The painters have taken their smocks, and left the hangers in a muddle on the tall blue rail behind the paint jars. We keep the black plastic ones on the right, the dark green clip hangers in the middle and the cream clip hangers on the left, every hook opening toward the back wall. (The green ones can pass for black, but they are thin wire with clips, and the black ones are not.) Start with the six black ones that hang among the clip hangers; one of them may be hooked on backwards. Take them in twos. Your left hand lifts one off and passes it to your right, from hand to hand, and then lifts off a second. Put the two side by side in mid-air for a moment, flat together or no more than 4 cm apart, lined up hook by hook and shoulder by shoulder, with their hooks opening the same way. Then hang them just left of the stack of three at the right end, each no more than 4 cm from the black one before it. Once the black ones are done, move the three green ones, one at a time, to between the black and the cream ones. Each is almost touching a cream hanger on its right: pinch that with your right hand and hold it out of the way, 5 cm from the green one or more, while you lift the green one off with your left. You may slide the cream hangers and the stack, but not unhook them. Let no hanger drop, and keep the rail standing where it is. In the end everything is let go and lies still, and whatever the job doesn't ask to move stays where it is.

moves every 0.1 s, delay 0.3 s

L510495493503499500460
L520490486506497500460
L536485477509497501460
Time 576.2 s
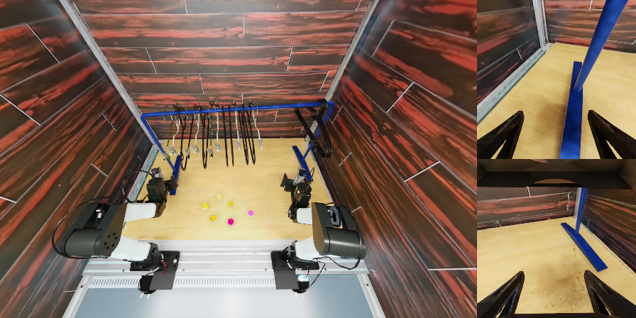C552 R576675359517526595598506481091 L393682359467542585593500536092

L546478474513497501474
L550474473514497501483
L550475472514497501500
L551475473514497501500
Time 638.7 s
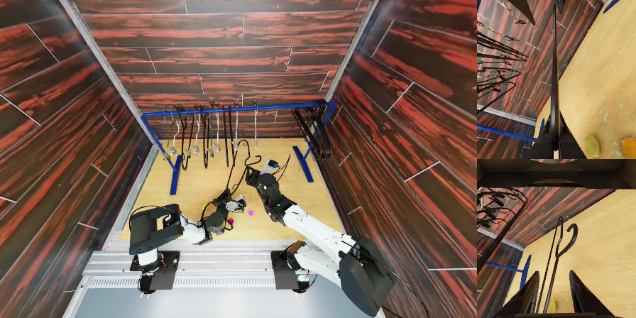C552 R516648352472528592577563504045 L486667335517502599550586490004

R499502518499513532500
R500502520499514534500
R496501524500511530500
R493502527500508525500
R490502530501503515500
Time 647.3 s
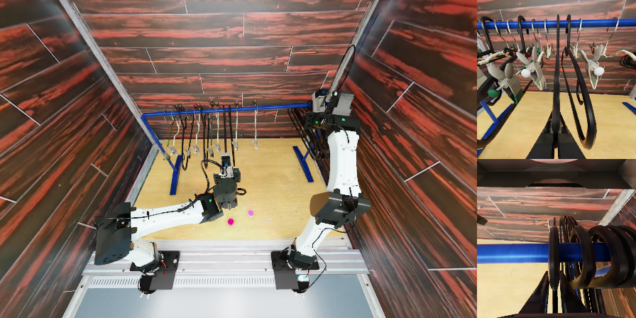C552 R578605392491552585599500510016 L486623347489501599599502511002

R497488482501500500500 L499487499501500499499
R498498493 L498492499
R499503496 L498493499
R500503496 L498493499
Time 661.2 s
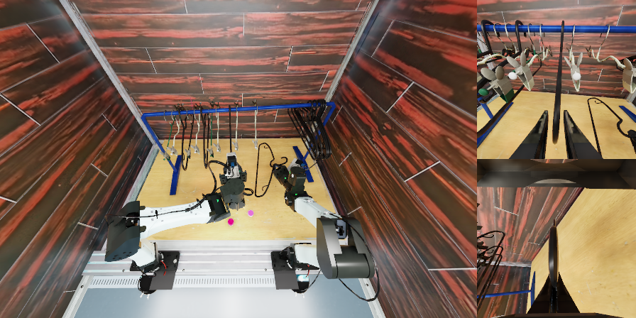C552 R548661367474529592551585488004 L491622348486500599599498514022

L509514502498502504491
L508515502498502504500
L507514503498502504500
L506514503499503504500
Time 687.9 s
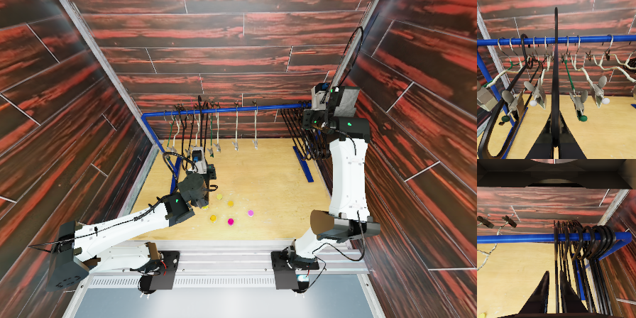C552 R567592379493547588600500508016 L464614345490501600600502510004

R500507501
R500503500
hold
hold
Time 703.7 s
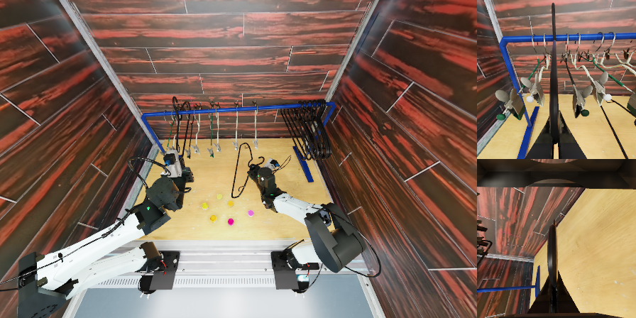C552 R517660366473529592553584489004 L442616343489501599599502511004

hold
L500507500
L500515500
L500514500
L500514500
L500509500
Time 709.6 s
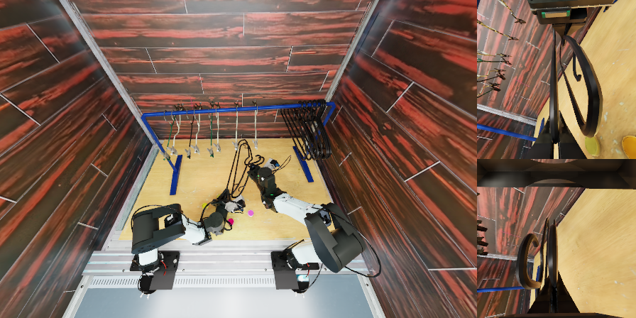C552 R517660366473529592553584489004 L485668335516501599550586491004

R514509488496501488496
R528518477492502475496
R543513465490503464496
R553507460489504457496
R554498459489500455496
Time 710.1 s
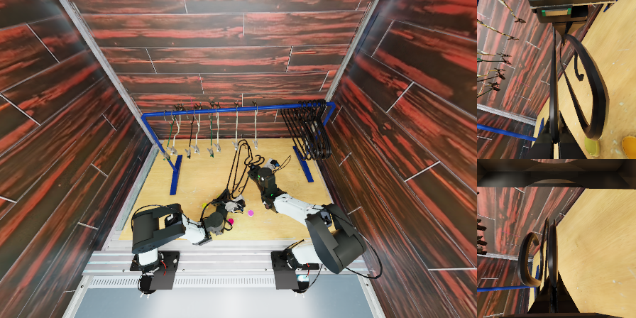C552 R519660363474532591558580489004 L485668335516501599550586490004

R552496460488496455496
R544488474487492459496
R536476489488489463496
R527457508492487471496
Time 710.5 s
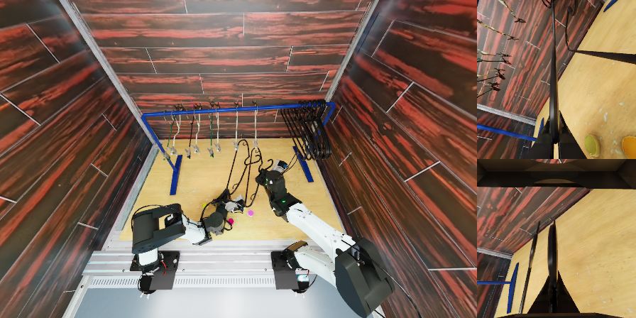C552 R533654352488540591583555487004 L485668335516501599550586490004

R520446517494485478496
R518445523494485481496
R516448525493485482496
R517452524491485482496
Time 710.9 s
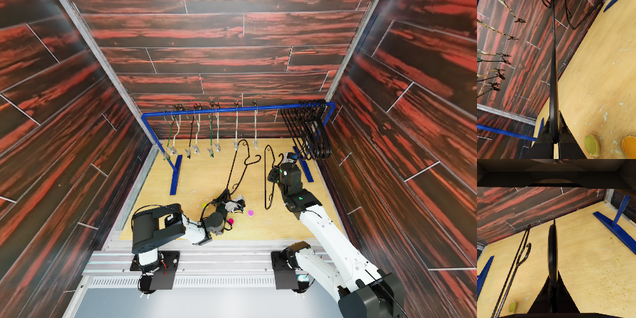C552 R545637353494545589595529491004 L485668335516501599550586490004

R517454523491485482496
R517454522491486483496
R517457522491488484496
R514465520493491488496
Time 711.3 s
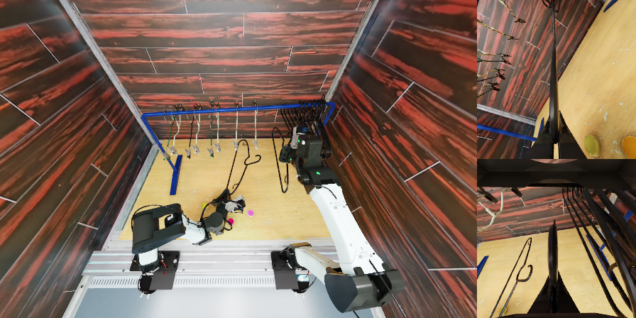C552 R553614364494546589599513500004 L485668335516501599550586490004

R511474518496495492496
R505490510497497497496
R500497506498499500496
R499504504
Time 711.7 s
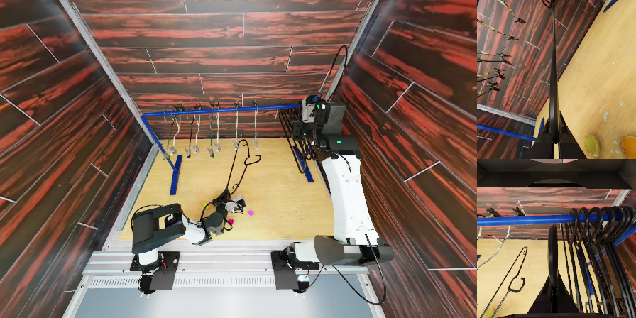C552 R560594372494545589600499507004 L485668335516501599550586490004

R499504504
R499505505
R499504505
R499504505
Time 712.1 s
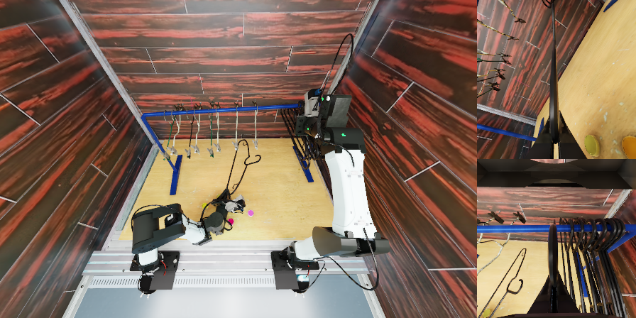C552 R560592373493545589600498508004 L485668335516501599550586490004

R499504505
R499505504
R500505503
R500503501
hold
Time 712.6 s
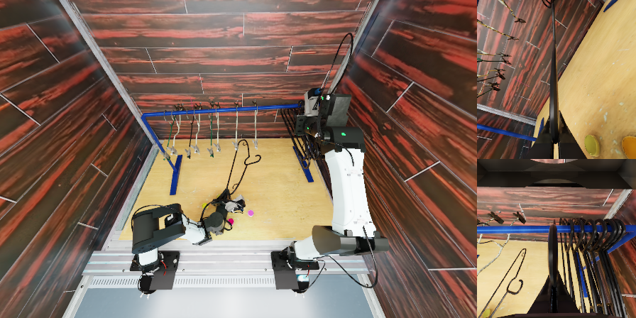C552 R560593374493546589600499508004 L485668335516501599550586490004

hold
hold
R504496514504500501496
R509493528507500501496
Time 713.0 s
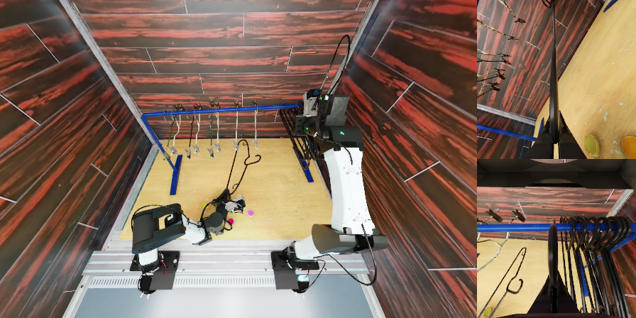C552 R560594374493547588600499509004 L485668335516501599550586490004

R508498536505501501496
R504503538502501500496
R499502536
R499499534
R498506521500501499496
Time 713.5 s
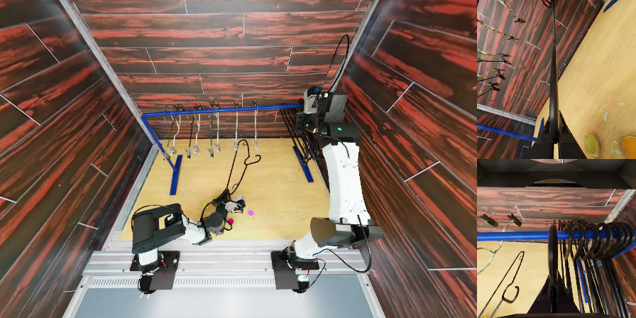C552 R562595383493546589600500508004 L485668335516501599550586490004

R499516508497501499496
R499525500494501499496
R500528498493501499496
R500515498497501499496
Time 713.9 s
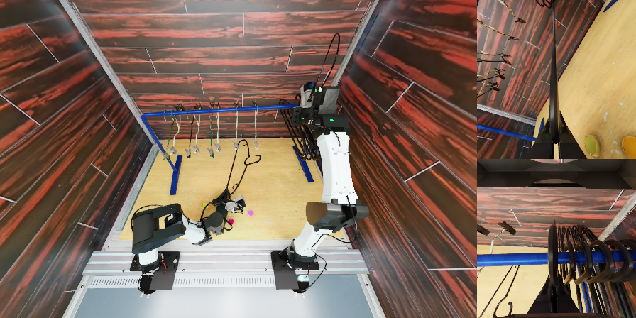C552 R561597391492546589600500509004 L485668335516501599550586490004

R500502498
R500501495500501499514
R501502492499501499513
R499498479498500499511
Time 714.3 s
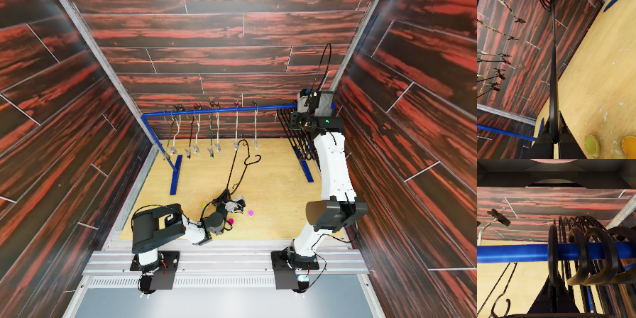C552 R562603391492551586600501509004 L485668335516501599550586491004

R497491465497500500500
R492483447499502502529
R488477435502504504529
R479487426502506507516
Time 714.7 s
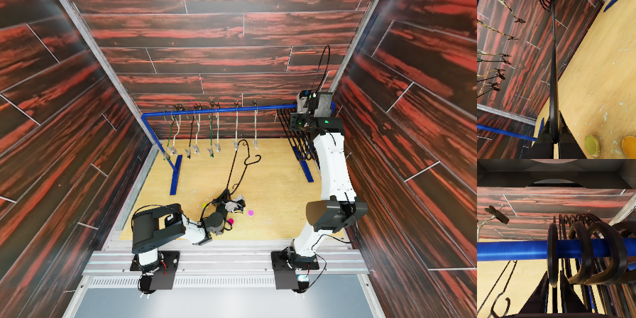C552 R561605389492553584600501509016 L485668335516501599550586491004

R473497424501507509500
R472507426499508509500
R474511430498509509500
R475513438501511513500
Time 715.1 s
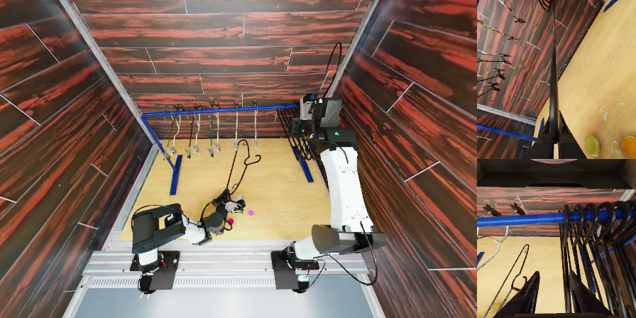C552 R554599367490551586599507507045 L485668335516501599550586491004

R474514444504512516500
R468521464508510523500
R463522484513509528500
R463534510513507529500
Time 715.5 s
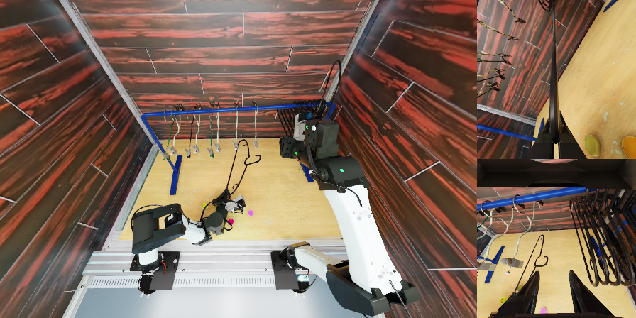C552 R541602344486549586598518506045 L485668335516501599550586491004

R462540526512504529500
R467541533512505528500
R469539532514505529500
R469534529515505529500
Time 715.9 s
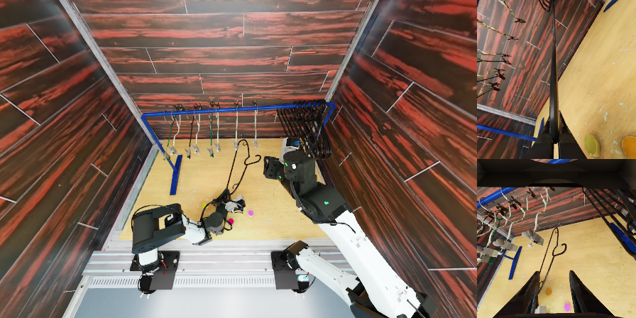C552 R529615339477542588593537506045 L485668335516501599550586491004

R473533527514505528500
R480530522511505521500
R487529516507504515500
R496515508505503507500
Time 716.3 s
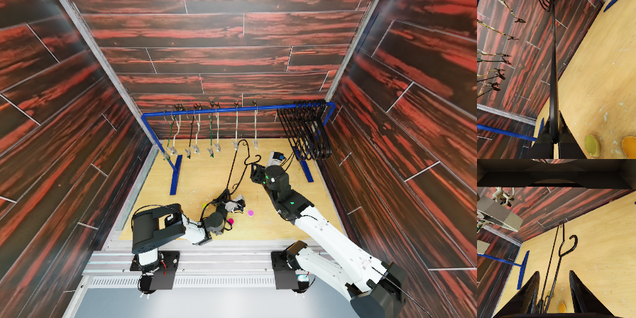C552 R518639349472533590581558504045 L485668335516501599550586491004

R502506502502502501500
R504498499502502499500
R504499498
R504499498
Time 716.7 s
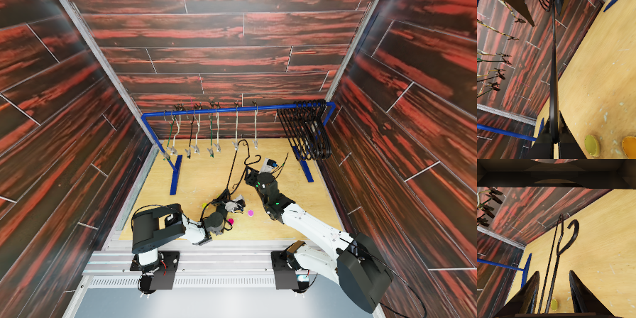C552 R514649352471530591577564504045 L485668335516501599550586491004

R504499498
R504499498
R504499498
R504499498
R503499498
R502501498
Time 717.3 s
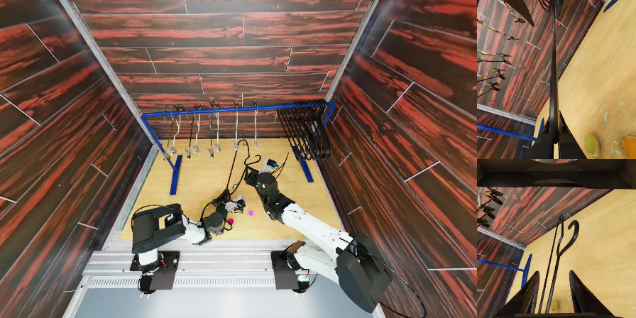C552 R514649352471530591577564503045 L485668335516501599550586491004

R501503498
R500503499
hold
hold
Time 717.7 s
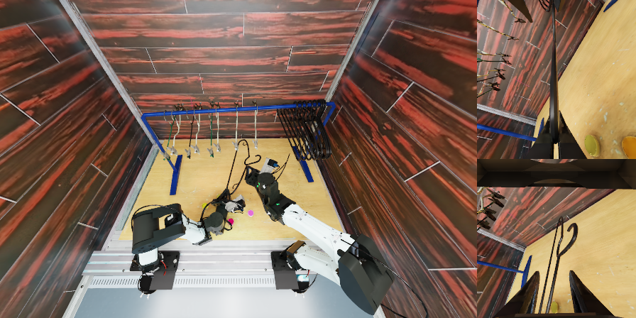C552 R515648352473529592577564503045 L485668335516501599550586491004

hold
R499498508501505512500
R499497515501510524500
R499502521499513531500
R499508524497513532500
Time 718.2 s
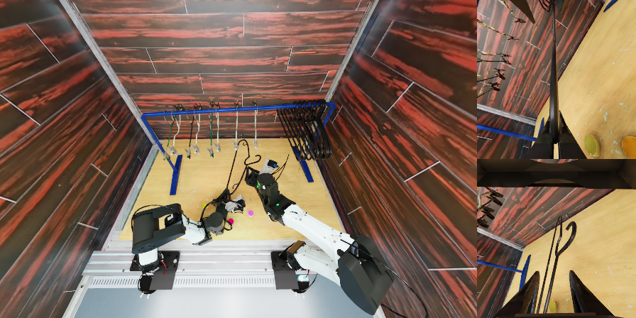C552 R515648352473529592577564503045 L485668335516501599550586491004

R496511528497510527500
R493510531498507522500
R492508534499504513500
R492503535500501506500
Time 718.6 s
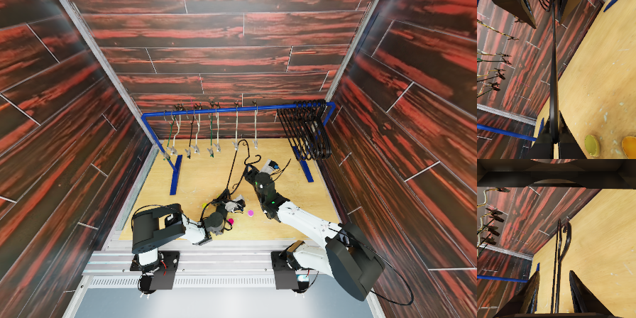C552 R514651357476524594558581494045 L485668335516501599550586491004

R494498524501500503500
R496498512500500502500
R497499504500499501460
R498499504500499501460
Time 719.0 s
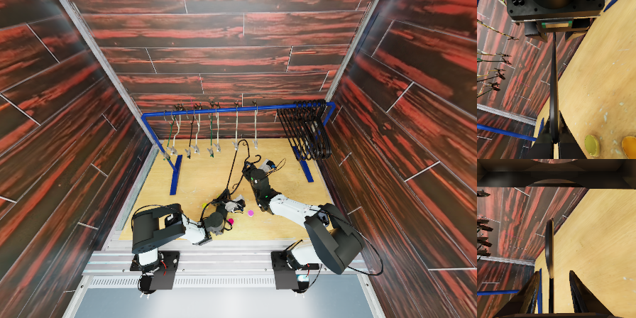C552 R512656366479526594553584489045 L485668335516501599550586491004

R499499505500500501475
R499500504
R499500504
R499500505
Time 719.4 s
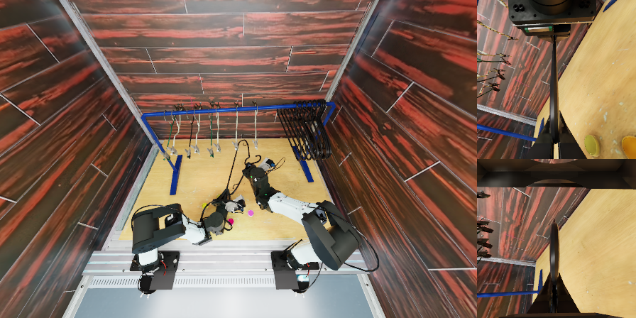C552 R512656366479525594553584489004 L485668335517501599550586490004

R499500504
R498500504
R498500503
hold
L502500498
L502500499
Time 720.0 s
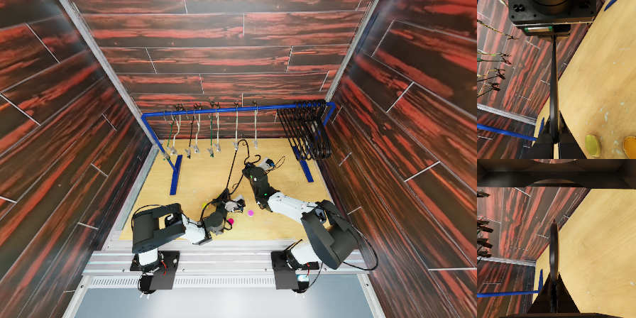C552 R511656367478525594552584490004 L485668335516501599550586491004

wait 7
L499498498500500499519
L498497496501500498519
L492497483500497497515
R500499499 L486499469499495496500
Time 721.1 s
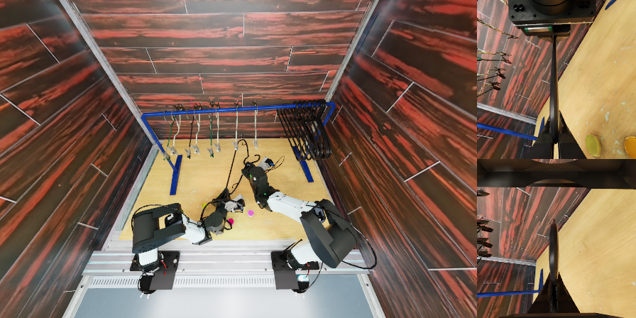C552 R511656367478525594552585489004 L484668335515501599550586491007

R501498499 L487498458496497486540
R502497500499499498496 L487491456494498474540
R511498492495498489496 L492478464493499461540
R519497485492496480496 L495475470491500455531
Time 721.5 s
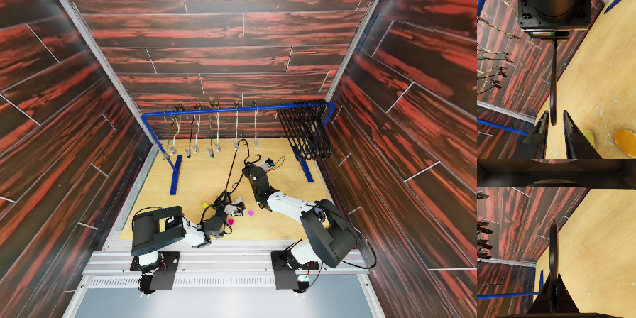C552 R512656367479525594552585489004 L485669328516501599553584490038

R530486473490494471496 L493475477491500453522
R536474465490491466496 L490476479491500453507
R538464465491489464496 L484476486492499454500
R538462466491488464496 L478476492492498455500
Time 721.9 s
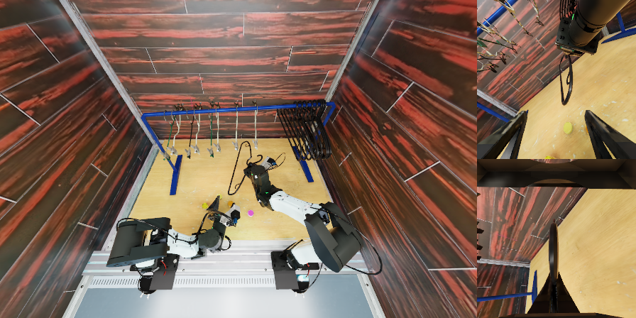C552 R517655365483534593562577483004 L486659317520499598584552483090

R535466476490486463496 L472477500493496457500
R532470484489484463496 L469477504493495458500
R529467497490482465496 L468478507493494459500
R526462504492480467496 L468478509493494459500
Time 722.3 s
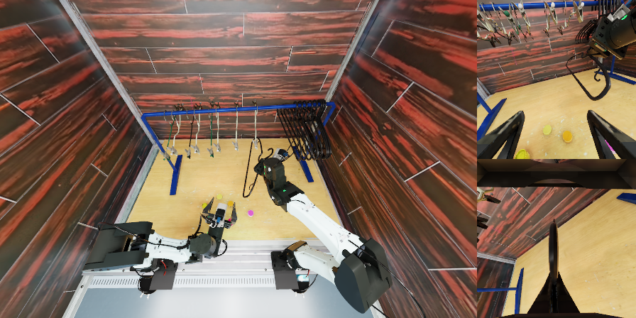C552 R529638359488538592580559486004 L483651313519496598598510482090

R523461512492479469496 L468480511493494461500
R521464515491479470496 L469482511493495462500
R521466516491480472496 L471483512493497464500
R521467516491481474496 L472483514493498464500
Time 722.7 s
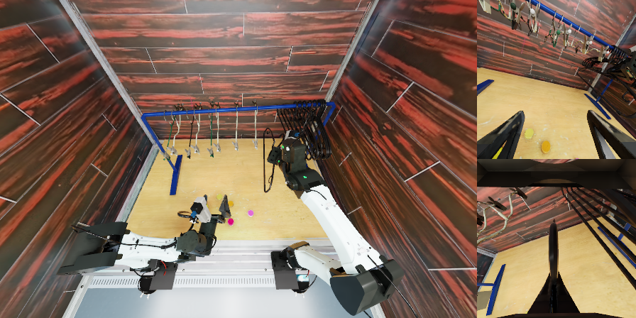C552 R542620362493543590594532492004 L475640315513494599591461486090

R516470513494485480496 L473481518493498464500
R511474511496489485496 L476480520494500465500
R501487504498493493496 L478480522494501466500
R495493501500496498496 L478481524495501467500
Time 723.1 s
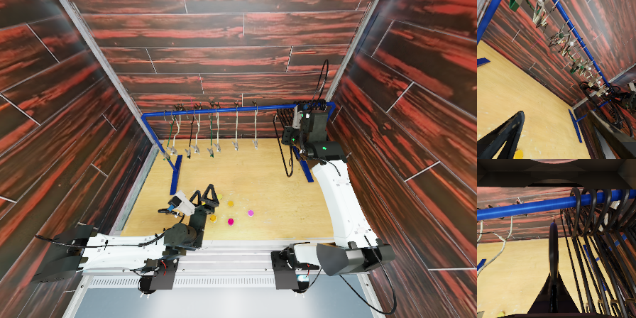C552 R554600373496546589600504503004 L463629320504495600560420494090

R493502497499496500496 L478481525495501468500
R493503497499497500496 L478481525495501469500
R494502497499497500496 L481484520496501476500
R494502497499497500496 L484486516497500483500
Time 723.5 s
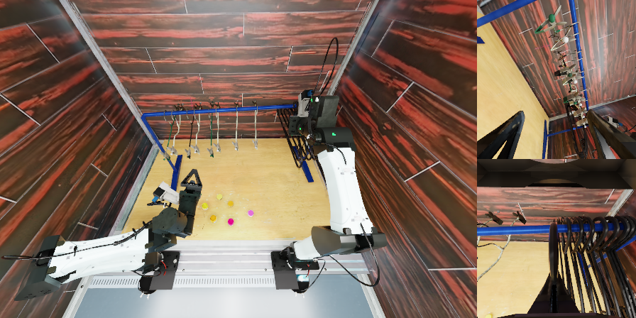C552 R556595375496545589600499505004 L455620327498495600527404496090

R494502497499497501496 L491496507497500494500
R494502497500497501496 L496502502498500502500
R495502498 L499505499498501505500
R496502498 L499505499498501505500
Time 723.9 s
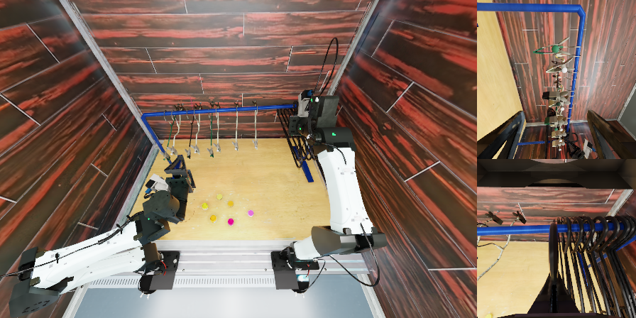C552 R556595375496546589600499505004 L448611334493496600497400496090

R496500498 L499505499498501505500
R497497498 L499505498498501505500
R498496497 L499505499498501505500
R499495498 L499505499498501505500
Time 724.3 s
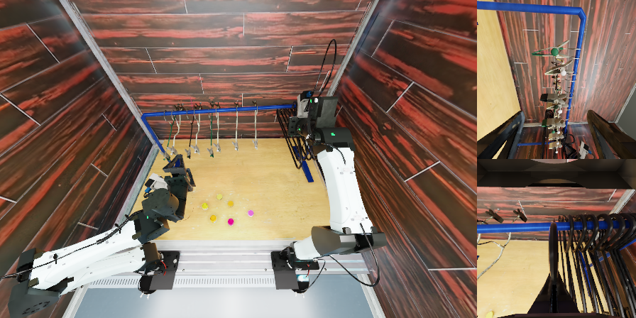C552 R555597375494547588600500507004 L448611334493496600497400496090

R499496499 L499505499498500505500
R499496501 L498504499499500504500
R500498501 L499503499
R500500501 L499503500
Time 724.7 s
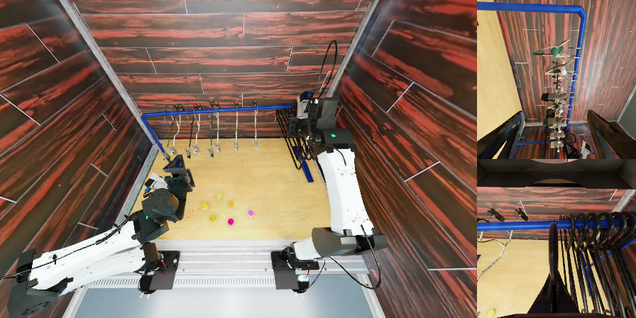C552 R555596374494546588600500507004 L448612334494497600499400497090

L500503500
L500503500
hold
hold
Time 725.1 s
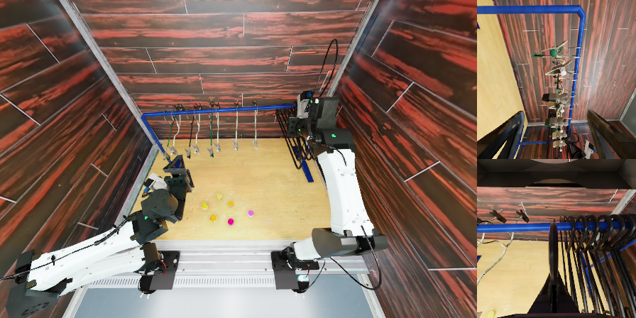C552 R555595374493545589600500507004 L447612334494497600502400498090

hold
hold
R505498514502499499496
R509495528504498499496
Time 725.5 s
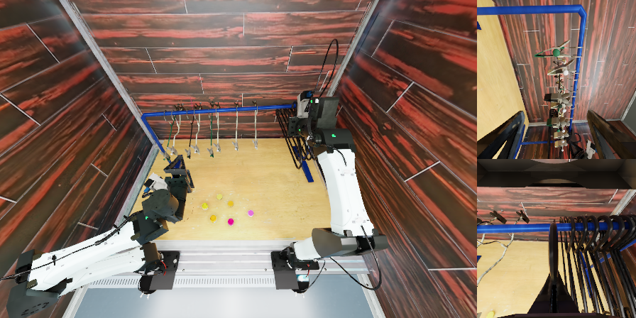C552 R555595374493545589600500507004 L447613334494498600503400498090

R508499537503499499496
R505505541500501500496
R501508540
R501505538
R502511525497501500496
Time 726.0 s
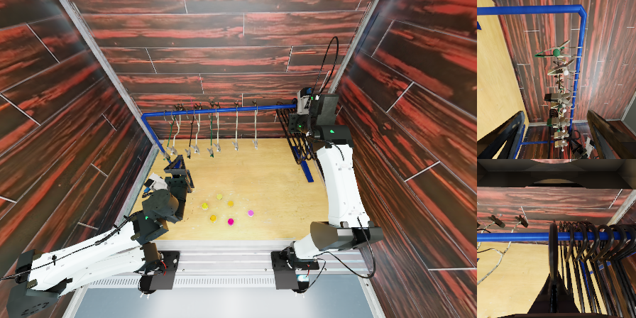C552 R556595382493543590600499509004 L447613334494498600503400498090

R503521512494501499496
R503530503492501499496
R503536500490501499496
R503526500492501500496
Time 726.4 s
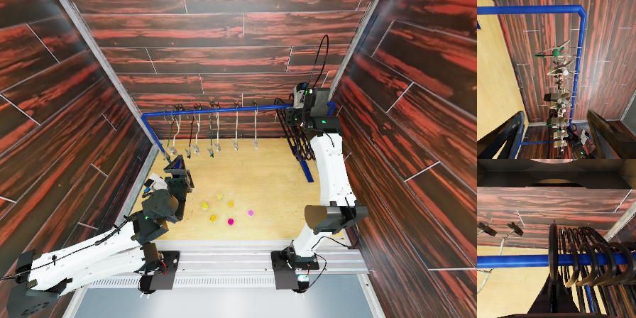C552 R555596391493543590600499509004 L447613334494497600502400498090

R503508500497501500496
R503509497496501500514
R503510494495501500513
R503506481494502501511
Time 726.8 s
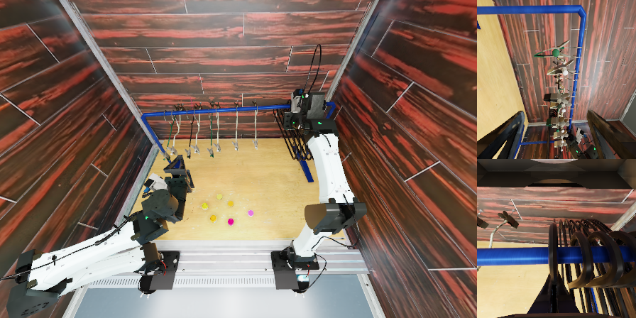C552 R555603392493548587600499509004 L447613334494497600502400497090

R502501468493502501500
R501487455497508510540
R499473447502514518540
R496470444505520528540
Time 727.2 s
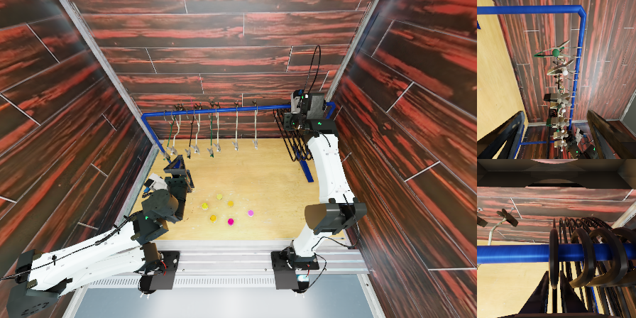C552 R556604389493551586600499509016 L447613334494497600502400497090

R495472446506524534534
R494479450506526537525
R494484455506527538509
R492488462509526541500
